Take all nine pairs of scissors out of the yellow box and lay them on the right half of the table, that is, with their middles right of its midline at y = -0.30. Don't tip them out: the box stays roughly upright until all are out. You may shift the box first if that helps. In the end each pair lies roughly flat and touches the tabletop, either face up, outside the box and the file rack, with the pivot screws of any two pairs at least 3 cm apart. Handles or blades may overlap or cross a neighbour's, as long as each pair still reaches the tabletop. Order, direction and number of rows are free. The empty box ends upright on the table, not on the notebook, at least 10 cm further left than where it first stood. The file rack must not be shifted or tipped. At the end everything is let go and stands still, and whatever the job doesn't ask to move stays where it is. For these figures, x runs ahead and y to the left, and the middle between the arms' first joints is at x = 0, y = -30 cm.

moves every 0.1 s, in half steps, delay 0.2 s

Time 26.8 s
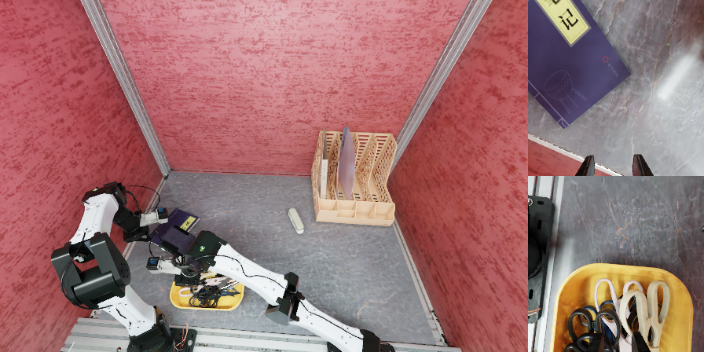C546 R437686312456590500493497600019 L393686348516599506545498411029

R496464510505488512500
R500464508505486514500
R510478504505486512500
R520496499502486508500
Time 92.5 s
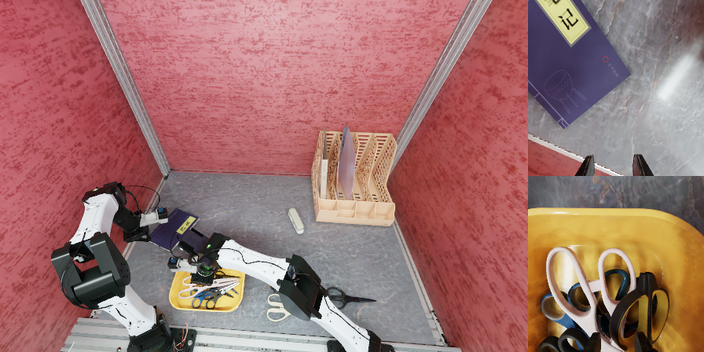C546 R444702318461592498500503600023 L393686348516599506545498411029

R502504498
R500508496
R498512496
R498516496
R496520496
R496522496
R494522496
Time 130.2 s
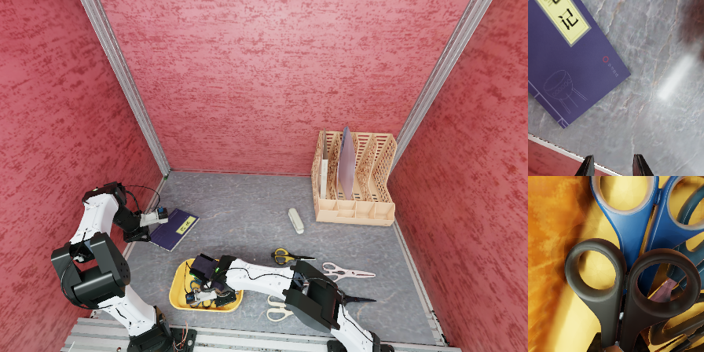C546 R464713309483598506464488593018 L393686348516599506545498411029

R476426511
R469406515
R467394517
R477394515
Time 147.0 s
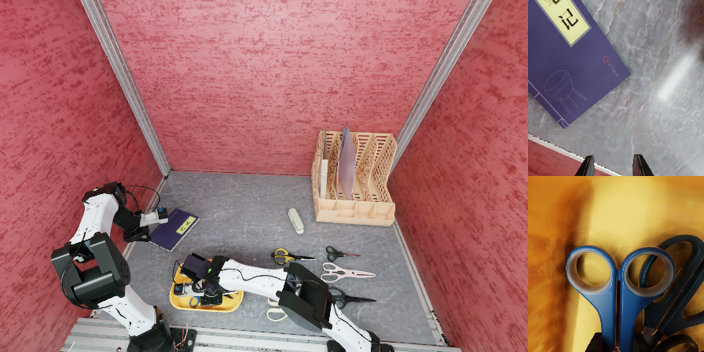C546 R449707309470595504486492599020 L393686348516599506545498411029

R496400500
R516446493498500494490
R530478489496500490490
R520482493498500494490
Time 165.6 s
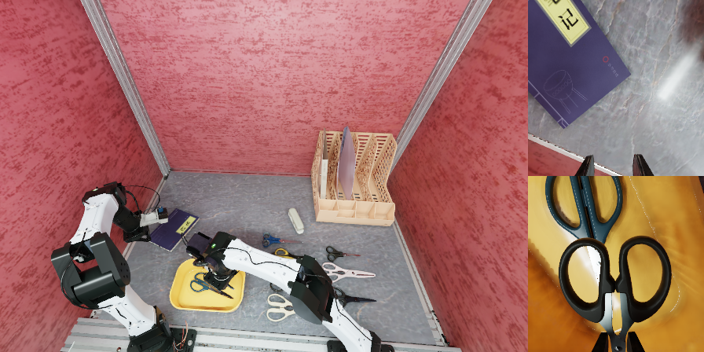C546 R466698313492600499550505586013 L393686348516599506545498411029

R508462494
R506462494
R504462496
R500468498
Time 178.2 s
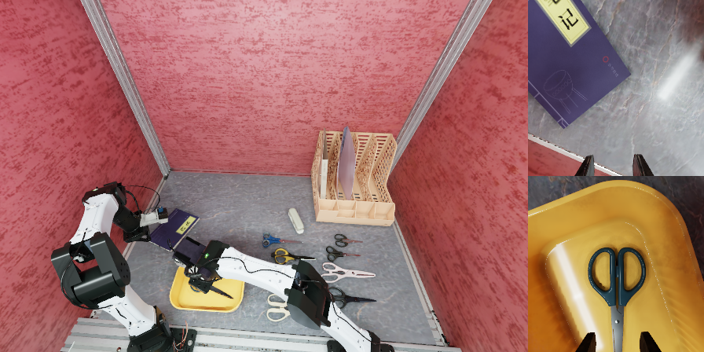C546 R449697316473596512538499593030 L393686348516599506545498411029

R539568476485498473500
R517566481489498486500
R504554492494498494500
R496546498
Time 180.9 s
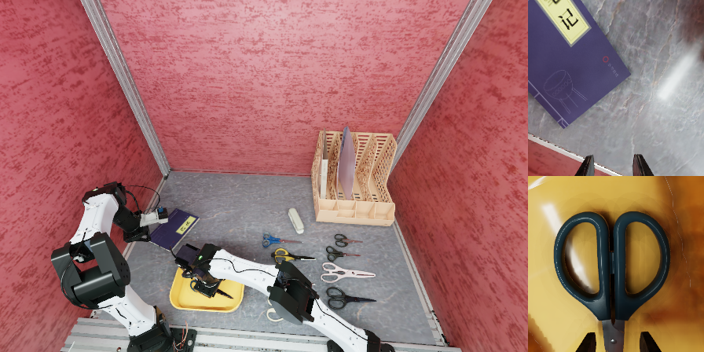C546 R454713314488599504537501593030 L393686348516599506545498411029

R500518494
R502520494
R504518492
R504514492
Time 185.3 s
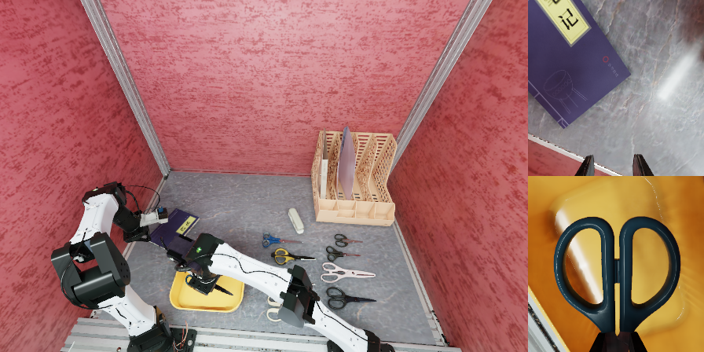C546 R456691310487599504537501593015 L393686348516599506545498411029

R500514500
R500514500
R500514500
R500514500
R500514500
R500512500
R500512500
R500510500
R500504500
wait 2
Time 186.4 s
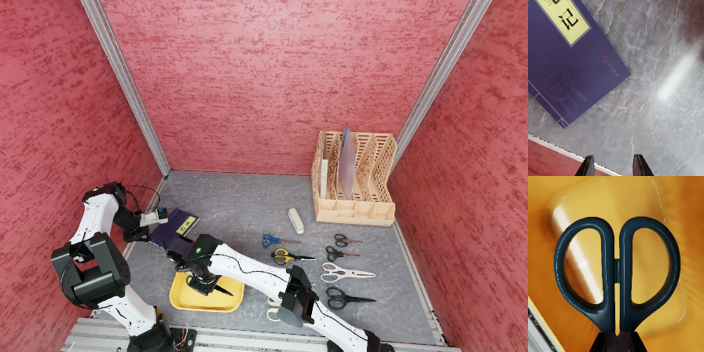C546 R456693310489599503537501593015 L393686348516599506545498411029

hold
R528492505500504500490
R557482511500508500490
R599462518502514502490
R610418533509518516490
R616408541511520522490
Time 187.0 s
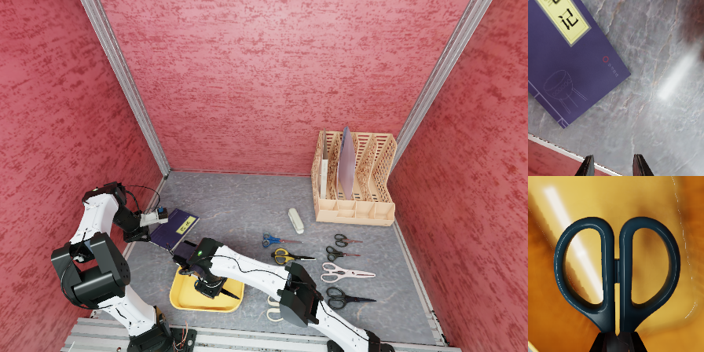C546 R469699309499600499541501591015 L393686348516599506545498411029

R616424541513520521490
R618460537511518516490
R624488533508518510490
R626498532508516510490
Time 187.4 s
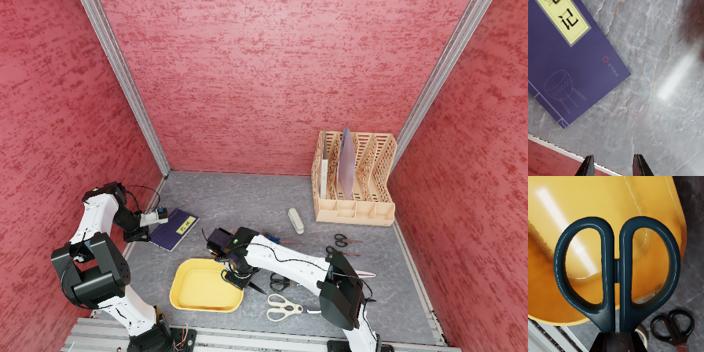C546 R489691314495600502552501585015 L393686348516599506545498411029

R626496532508514510490
R624494533511512512490
R622498533511512512490
R623500531510510510490
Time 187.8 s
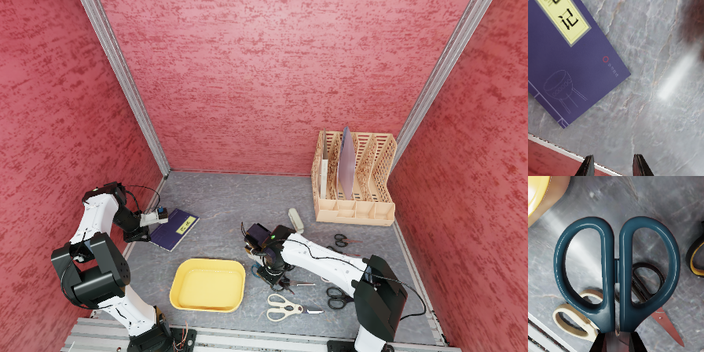C546 R513695318496600502563501577015 L393686348516599506545498411029

R625498530508508508490
R625496530508508506490
R627496528508506504490
R629498526508504504490
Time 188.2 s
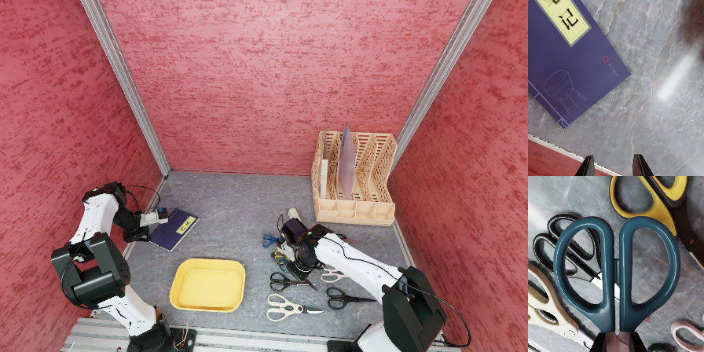C546 R539698324495600503574502567015 L393686348516599506545498411029

R631500524508504502490
R631502524508504502490
R631502522508502502490
R631502524506500502490
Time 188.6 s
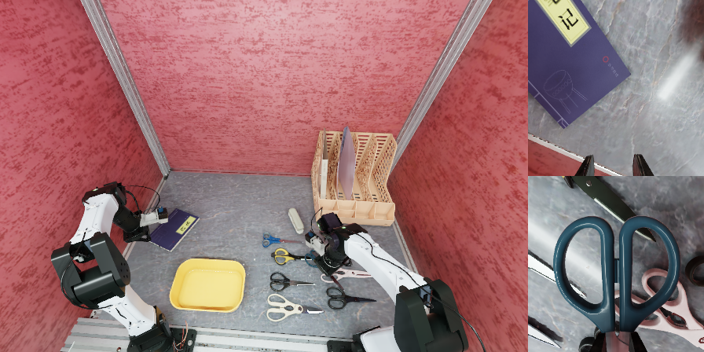C546 R559701327496600504582501558015 L393686348516599506545498411029

R629504524506500500490
R629508524504500500490
R629506530506500500490
R632500538508500498490
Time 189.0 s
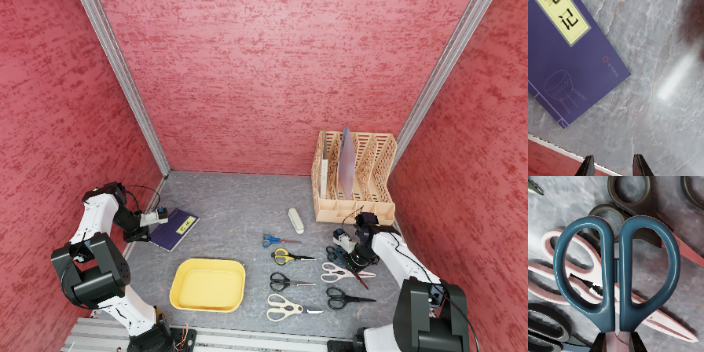C546 R585704330496600503588502547015 L393686348516599506545498411029

R634500540508502498490
R618512535508500498490
R603524529506500498490
R559534519504494498490
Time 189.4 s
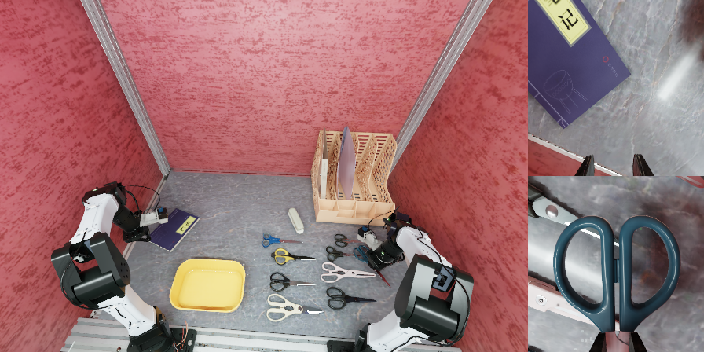C546 R605707335497600506592501540015 L393686348516599506545498411029

R527536517506492498490
R507526514506490498490
R502522508506492498490
R500512504504494500490
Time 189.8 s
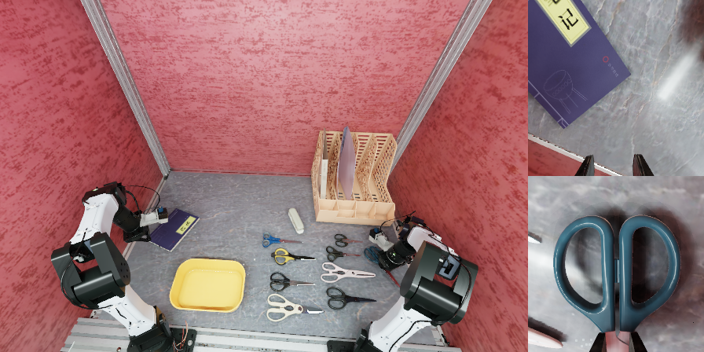C546 R613714336497600506592500539015 L393686348516599506545498411029

R498508500
R496506496
R496506492
R496504492496496502490
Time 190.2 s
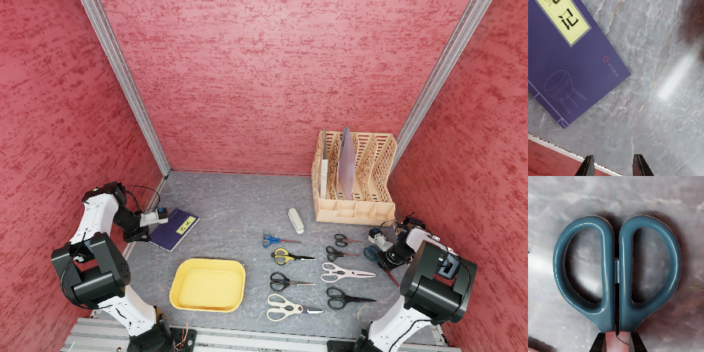C546 R613715338498600509592498540015 L393686348516599506545498411029

R496504490496496502490
R494504492
R496504494
R496504492
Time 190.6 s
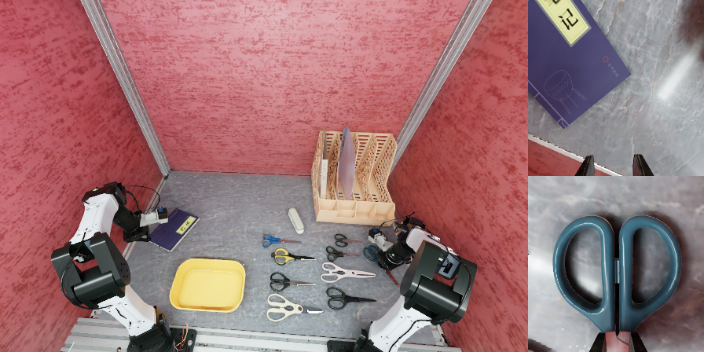C546 R614715338498600509591498541015 L393686348516599506545498411029

R496504492
R496504492
R496504492
R496504492
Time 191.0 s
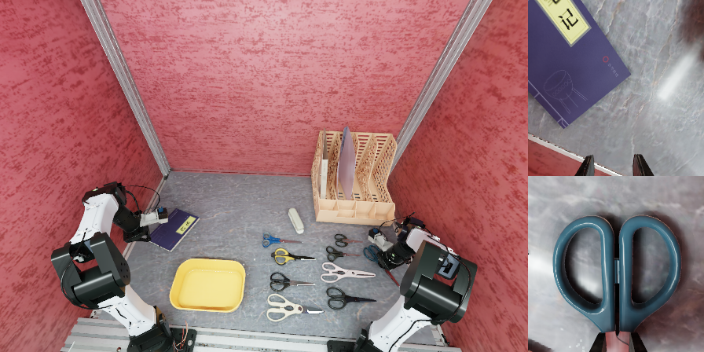C546 R614715338498600510591498541015 L393686348516599506545498411029

R496504492
R496504492
R496504492
R498496496
R500488500
R500486500496500500519
R500484500496500500519
R502474502498500500516
R513464513
R517438517504500494500
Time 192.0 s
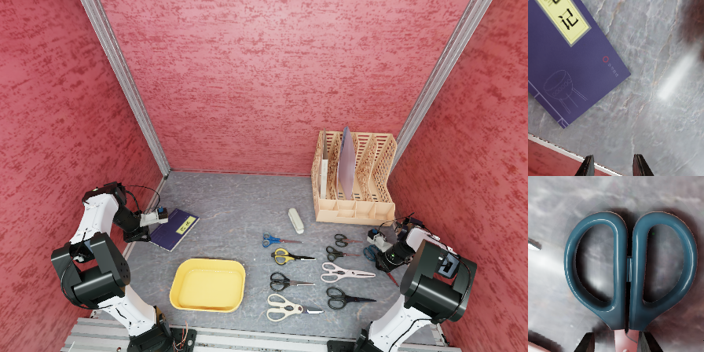C546 R612715336494600505591503542033 L393686348516599506545498411029

R523414523508500494500
R521388519510500492500
R515370511510502492500
R504352502510502492500
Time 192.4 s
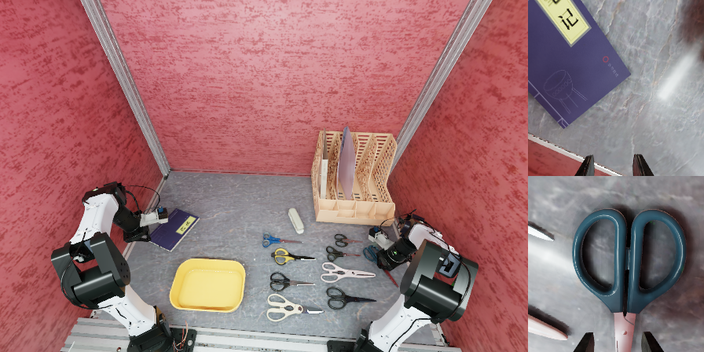C546 R613709337494600503590504543033 L393686348516599506545498411029

R500342494510502492500
R500380494508502494500
R500422492506502494500
R500456494506502496500
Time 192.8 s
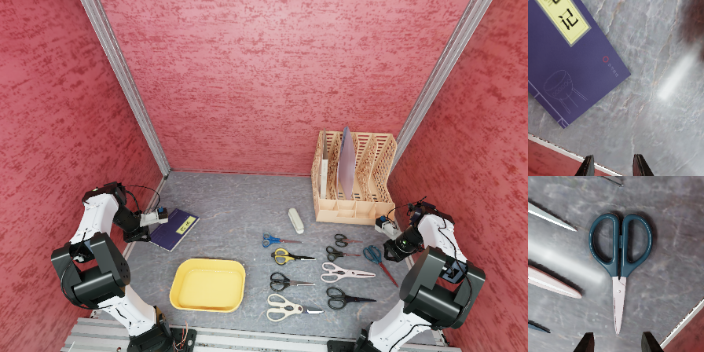C546 R613690337495600505590503543033 L393686348516599506545498411029

R504464500508502494500
R508464508512502491500
R510466510512502491500
R511466512512502491500
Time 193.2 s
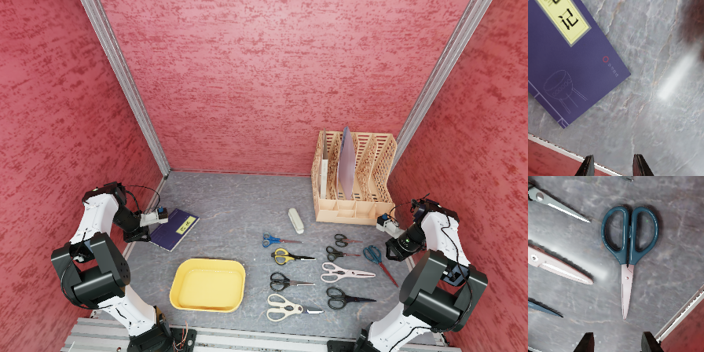C546 R612689335493600503590505543033 L393686348516599506545498411029

R511472512510502492500
R508484508506502496500
R504496504
hold
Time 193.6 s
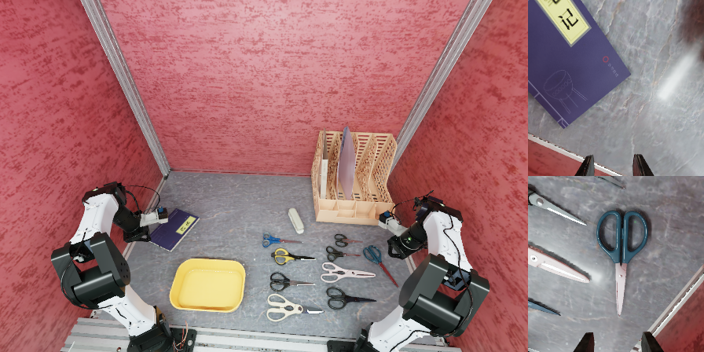C546 R613685337497600507590500543033 L393686348516599506545498411029

hold
hold
hold
hold
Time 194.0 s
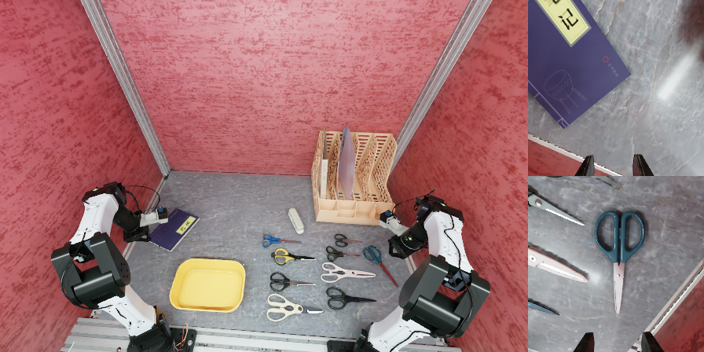C546 R613685337497600508590499543033 L393686348516599506545498411029

hold
hold
hold
hold
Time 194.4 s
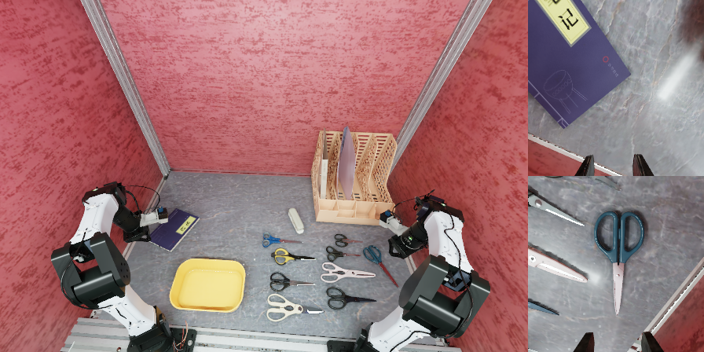C546 R613685337497600508591499543033 L393686348516599506545498411029

hold
hold
hold
hold
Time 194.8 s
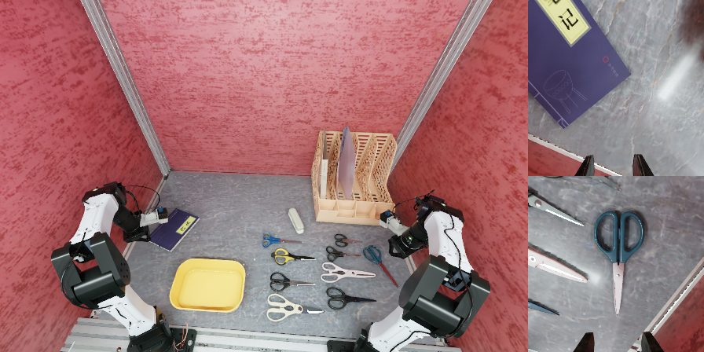C546 R613685337497600508591499542033 L393686348516599506545498411029

done
